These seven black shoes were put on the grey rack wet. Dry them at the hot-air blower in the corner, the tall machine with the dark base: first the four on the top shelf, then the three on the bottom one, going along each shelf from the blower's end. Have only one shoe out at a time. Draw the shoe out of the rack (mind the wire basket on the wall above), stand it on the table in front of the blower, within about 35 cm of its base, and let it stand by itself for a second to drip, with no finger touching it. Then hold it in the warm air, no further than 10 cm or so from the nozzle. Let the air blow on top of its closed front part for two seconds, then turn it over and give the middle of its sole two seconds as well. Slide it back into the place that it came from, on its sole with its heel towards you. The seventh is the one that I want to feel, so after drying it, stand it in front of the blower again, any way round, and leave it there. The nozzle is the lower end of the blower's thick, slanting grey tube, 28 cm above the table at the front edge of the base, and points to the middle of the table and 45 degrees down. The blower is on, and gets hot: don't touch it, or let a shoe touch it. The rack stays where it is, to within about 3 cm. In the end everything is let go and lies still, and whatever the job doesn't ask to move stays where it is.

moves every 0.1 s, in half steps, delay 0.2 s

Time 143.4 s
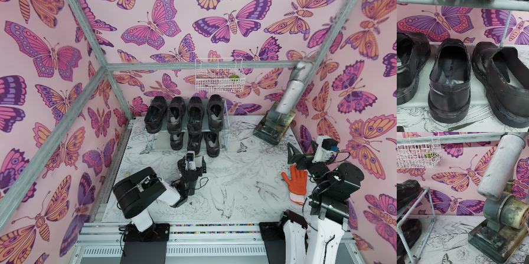C550 R596631344488504599599503512092 L492688362510516598599493491092

L491512500496496506500
L496502500
hold
hold
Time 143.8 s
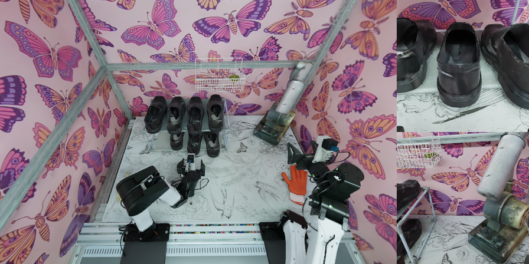C550 R596631344488504599599503512092 L490694362506522597600500493092

hold
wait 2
L507494528508502494500
L511490555515504490500
L512512590516504492500
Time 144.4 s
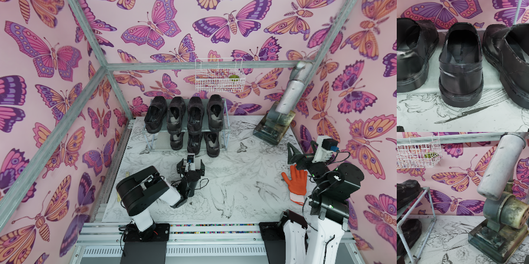C550 R596631344488504599599503512092 L489694362505522597600501494092

L517520609517506494500
L521516614515508495500
L524508611513510494500
L528490591512512492500
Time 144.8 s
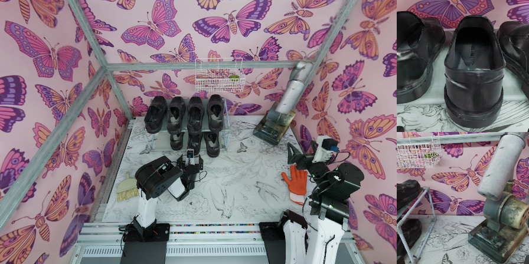C550 R596631344488504599599503512092 L486702375500520598600503499092

L527486576510512493500
L525486552506510495500
L522488541507508497500
L518494525504508498500
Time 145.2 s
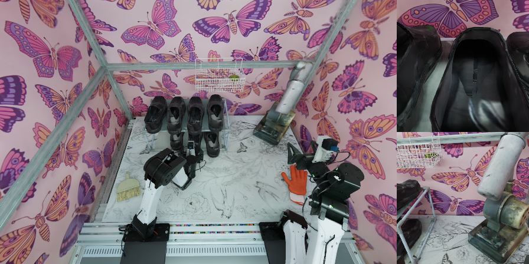C550 R596631344488504599599503512092 L487703390501516599600501499092

L515498513502508499500
L512498506502508499500
L513498505502506499500
L513498505501506497500
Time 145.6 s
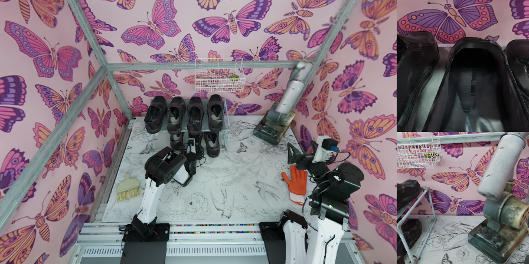C550 R596631344488504599599503512092 L488702393501514599600500499092

L513498505501506497500
L511496504
L508498503
L504498500
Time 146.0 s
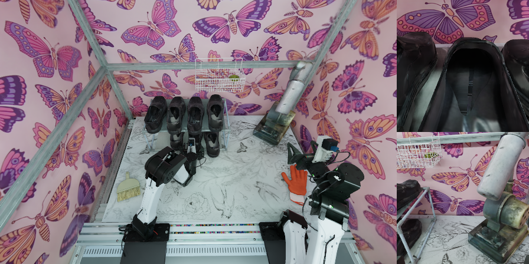C550 R596631344488504599599503512092 L489702394503514599600500497092

L501500502
hold
hold
hold
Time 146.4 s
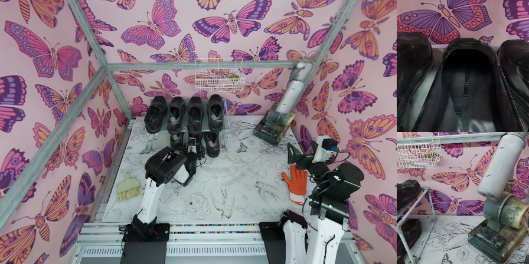C550 R596631344488504599599503512092 L490702394504514599600499496092

hold
L500498500500500500460
L500498500500500500460
L500498500500500500460
L502498499500500500460
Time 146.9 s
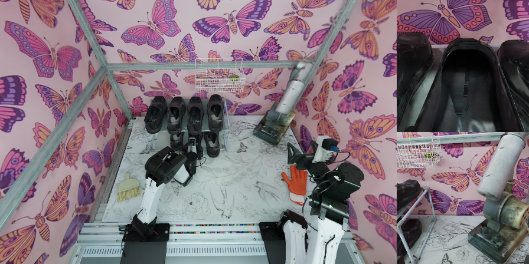C550 R596631344488504599599503512092 L490702394504514599600499496071

L502454499509498496460
L502410499517494490460
L503410483513494494490
L504412467508492498490
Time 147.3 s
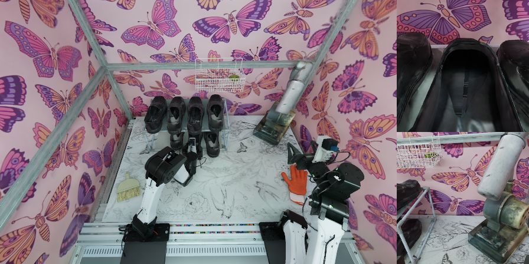C550 R596631344488504599599503512092 L490702394505514599600499495069

L503416454507492501490
L506422448507492501490
L504420452507492501490
L499416456507492501490
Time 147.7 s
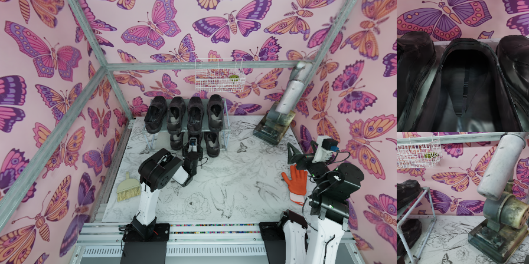C550 R596631344488504599599503512092 L490699389503520598600504496069

L495416456508492503490
L494416454508492503490
L493422452506492504490
L492426451505492506490
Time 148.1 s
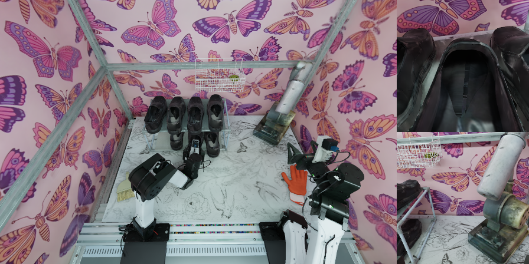C550 R596631344488504599599503512092 L492695381503526597599511494069

L489430443502492510490
L486432438502492513490
L483434431498494519490
L478436426498494523490
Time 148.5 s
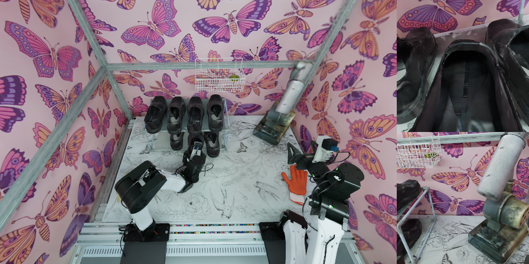C550 R596631344488504599599503512092 L493690373502531595598519491069

L472438422495498527490
L469440420494498529490
L467442421492502530490
L467442425492502530490
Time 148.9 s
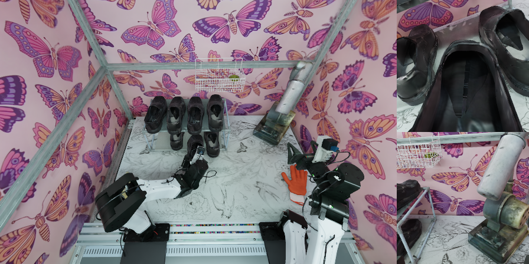C550 R596631344488504599599503512092 L493685361503538592594531484069

L470438428491506528490
L473440424487510528490
L487434417484520518490
L505428413479526508490
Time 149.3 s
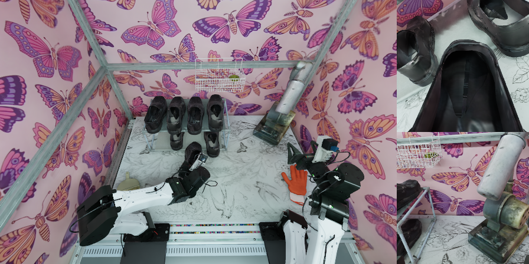C550 R596631344488504599599503512092 L491681347505549587585544471069

L553416421478534477490
L594404431477536451490
L626404467484532430490
L647400497495528418490
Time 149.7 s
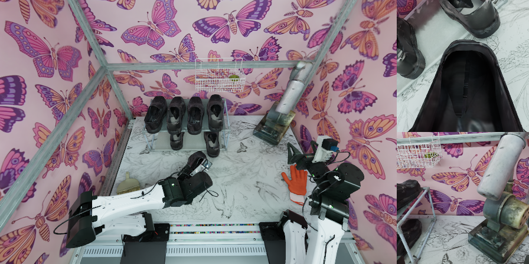C550 R596631344488504599599503512092 L496674334517561577576541450069

L658404529508522414490
L667396549518518412490
L668386569531516408490
L668376578541518405490
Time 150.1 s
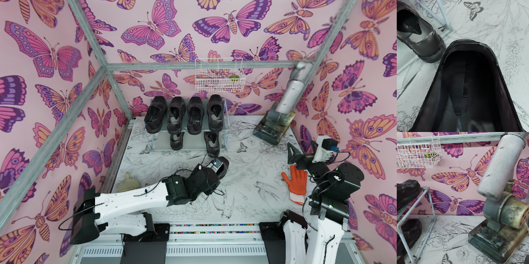C550 R596631344488504599599503512092 L515671332543561566575516436069

L659380584550518405490
L650388584557518406490
L633406581560518412490
L624418579563518415490
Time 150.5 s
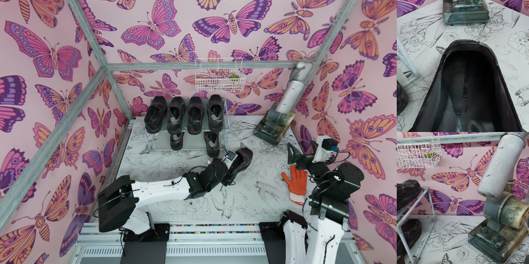C550 R596631344488504599599503512092 L537673343562543566572501431069

L608438573562516420490
L596446567560512425490
L575444551552510433490
L553436532546508438490
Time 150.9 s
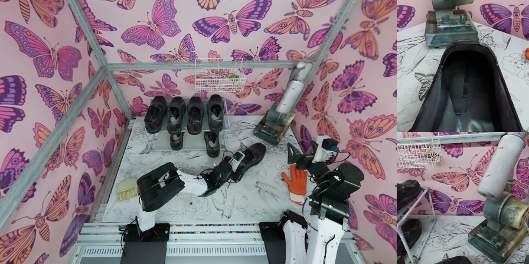C550 R596631344488504599599503512092 L553688354572525565567498426069

L530412512539504446490
L523396507534502451490
L517398503527502458490
L514412502523502465490
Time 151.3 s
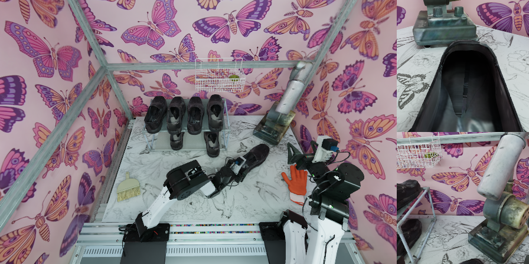C550 R596631344488504599599503512092 L560702359575515564565499424069

L511446499514502478490
L508478498508502489490
L508488494505502496490
L510504489502502499490
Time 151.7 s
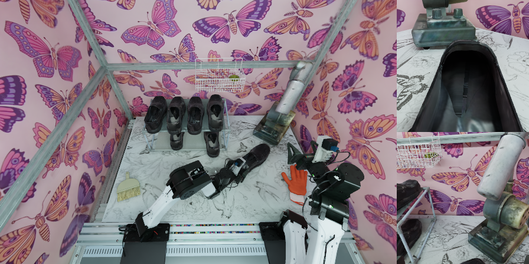C550 R596631344488504599599503512092 L560704359576512564565499424069

L508502489
L507502492
L506500495
L506500495
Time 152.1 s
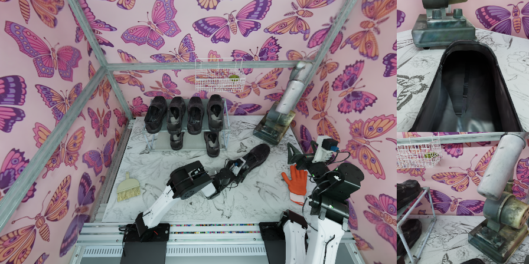C550 R596631344488504599599503512092 L560704359576512564565500424069

L506500495500502500525
L506500493500502500525
L506500495500502500522
L504502494
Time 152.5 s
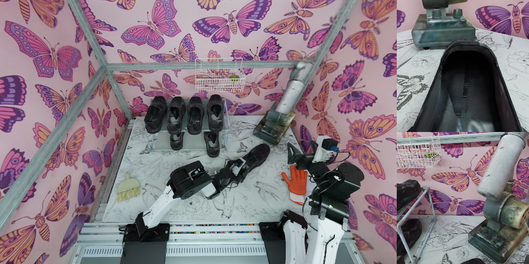C550 R596631344488504599599503512092 L560704359576512564565500424081

L504504494
L502502495
hold
hold
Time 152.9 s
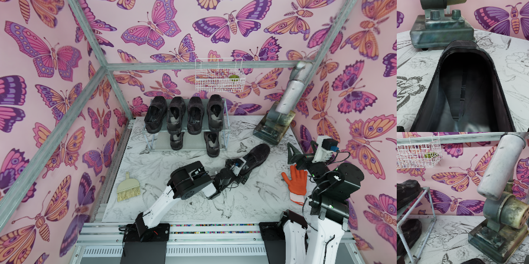C550 R596631344488504599599503512092 L561704359576511564564500424092

hold
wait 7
L496502502500500500460
L494502505500500500460
L494504505500500500460
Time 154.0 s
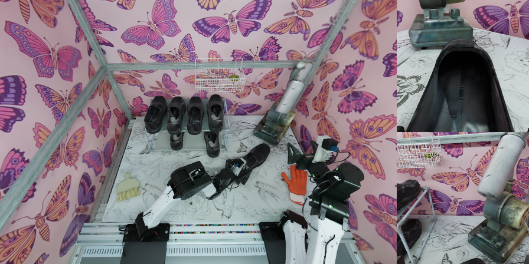C550 R596631344488504599599503512092 L561704359576512564564500424083

L495502503500500500460
L502444504505500491460
L505384506510500480460
L503360505502498490490
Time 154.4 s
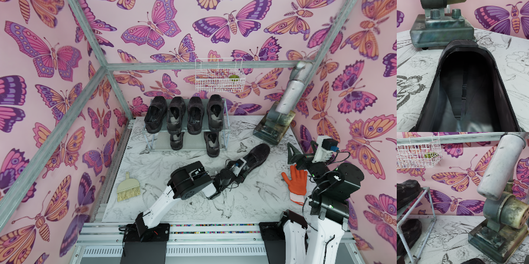C550 R596631344488504599599503512092 L561704359576512564565500424068

L500338504494498501490
L505316511487494506490
L512300516485492505490
L526302527487490502490
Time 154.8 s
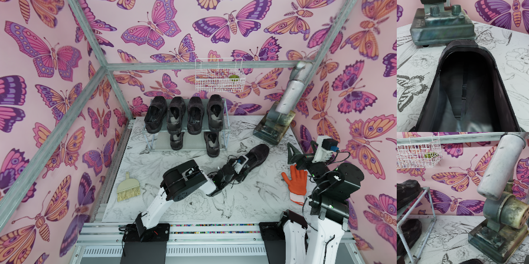C550 R596631344488504599599503512092 L560698359574523563565501424068

L528312531490488502490
L521348530490486507490
L512376530490484511490
L517364532497486499490
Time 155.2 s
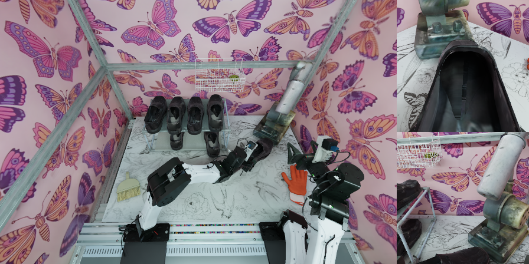C550 R596631344488504599599503512092 L565678362570536562566500425068

L529342537506486484490
L524368533510490480490
L514400524512490479490
L503428516511492481490
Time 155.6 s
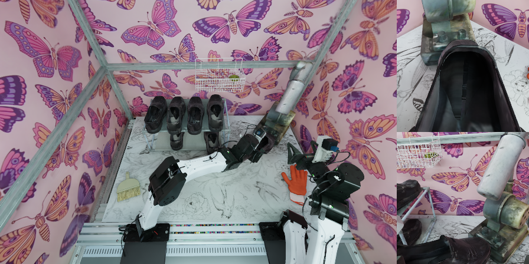C550 R596631344488504599599503512092 L569665366565545562569500428068

L502436514511492481490
L505426515512492479490
L508418516515492475490
L508418516515494475490
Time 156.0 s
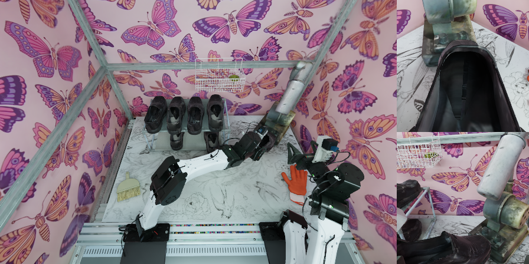C550 R596631344488504599599503512092 L569665366563547562570501428068

L510420513513496476490
L511426510514498478490
L508436507511500481490
L504454505507500488490
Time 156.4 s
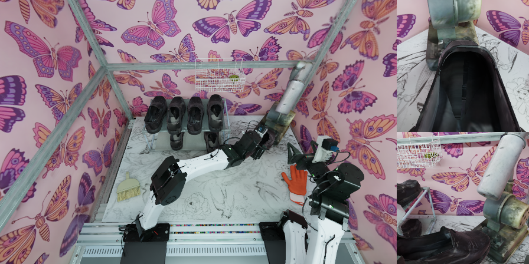C550 R596631344488504599599503512092 L570662367563543564571500430068

L500472500504500494490
L499480498
L496486497
L496488497
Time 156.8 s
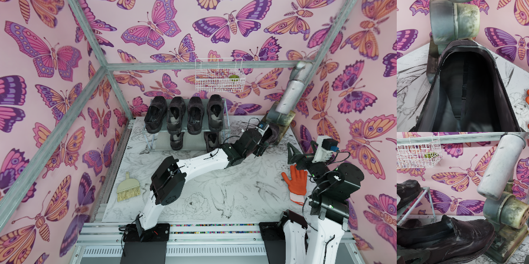C550 R596631344488504599599503512092 L571657369565537566572498430068

L496490497
L496490497
L499494498
hold
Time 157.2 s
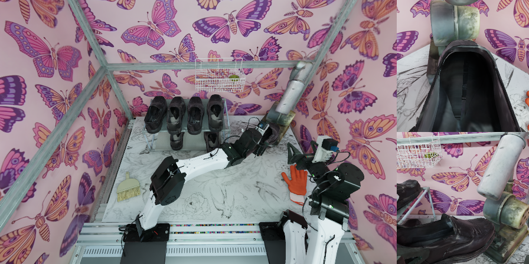C550 R596631344488504599599503512092 L571656369565537566572498431068

L499506498
L499508498
L499510498
L499510498
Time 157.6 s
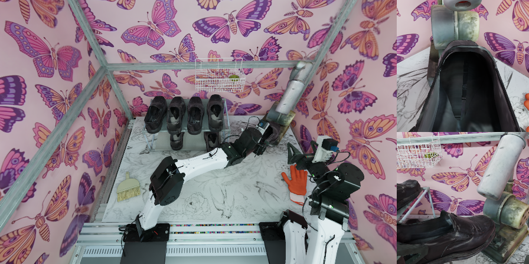C550 R596631344488504599599503512092 L571654368565536567572498431068

L499510498
L499510498
L499510498
L499508498
L500508500
L500508500
L500506500
L500504500
L500506500
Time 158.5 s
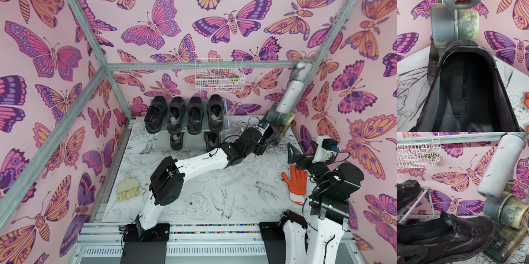C550 R596631344488504599599503512092 L571654368565536567572498430068

L500504500
L500504500
L500504500
L500504500
hold
L500504500
hold
L501496506494482474490
L500486513489464448490
L500502509480446421490
L501510506476436403490
L503532505471432383490
L505556511469430373490
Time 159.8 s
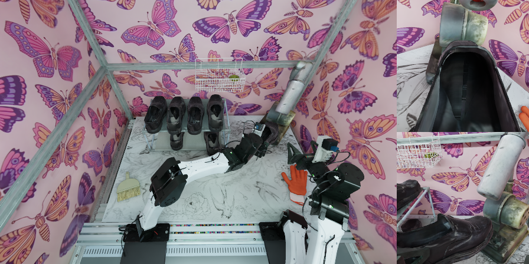C550 R596631344488504599599503512092 L571657367561530574580480443068

L508580516467436370490
L505592520468442371490
L505584520470450372490
L508562521475456368490
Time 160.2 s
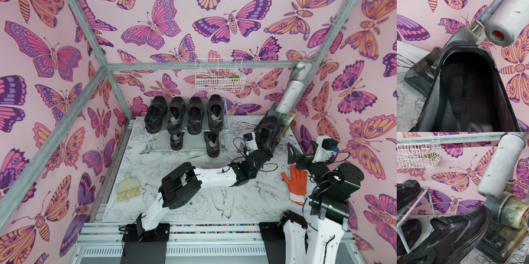C550 R596631344488504599599503512092 L574663366547510588567431473068

L517532521480464364490
L520514519485470361490
L524510517486478363490
L527518516488486366490
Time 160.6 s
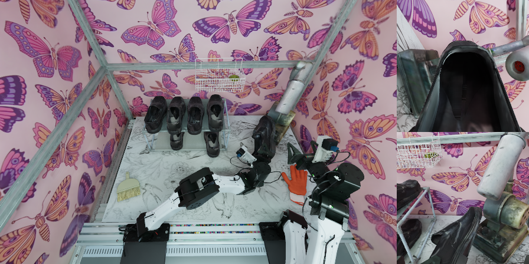C550 R596631344488504599599503512092 L576673368529499596519402493068

L531530514489494379490
L535538514491500392490
L533542509494506421490
L531544505497508446490
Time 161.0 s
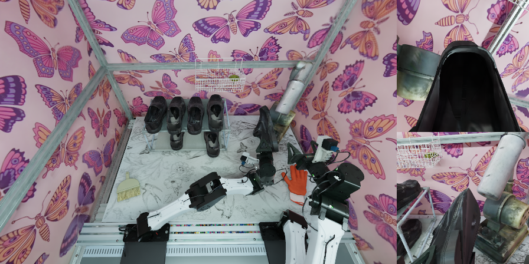C550 R596631344488504599599503512092 L580669371513487598453412494068

L525548501497508475490
L524548500498508490490
L522550500497510504490
L524552500499510507490
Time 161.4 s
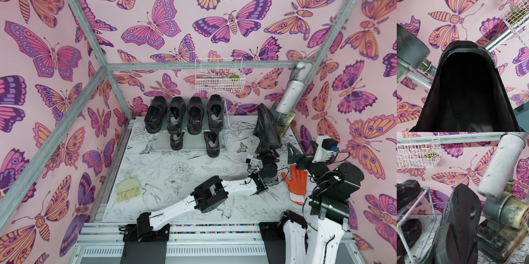C550 R596631344488504599599503512092 L582668372507483598427432494068

L525552501498510510490
L525552501499510512490
L524548500500508513490
L521534499499508512490
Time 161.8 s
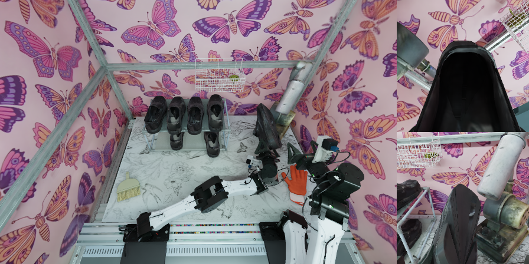C550 R596631344488504599599503512092 L581669372506484598424435494068

L517514499500508509490
L510492498502506504490
L504486498
L499486498
